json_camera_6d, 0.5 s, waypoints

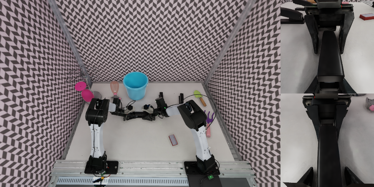R 28 179 982, -87 30 39, 3 -76 65, 54. L -41 180 983, 93 24 27, -1 76 -65, 31. Camera 885, -2 -64 -77
{"right": {"position": [0.028, 0.179, 0.982], "rotation": [-0.494, -0.574, -0.652, 0.027, -0.760, 0.649], "gripper": 0.054}, "left": {"position": [-0.041, 0.180, 0.983], "rotation": [0.363, -0.601, -0.712, -0.008, 0.762, -0.647], "gripper": 0.031}}

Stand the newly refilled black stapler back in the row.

{"right": {"position": [0.026, 0.179, 0.982], "rotation": [-0.446, -0.581, -0.681, 0.007, -0.763, 0.646], "gripper": 0.046}, "left": {"position": [-0.041, 0.179, 0.983], "rotation": [0.365, -0.602, -0.711, -0.008, 0.761, -0.648], "gripper": 0.019}}
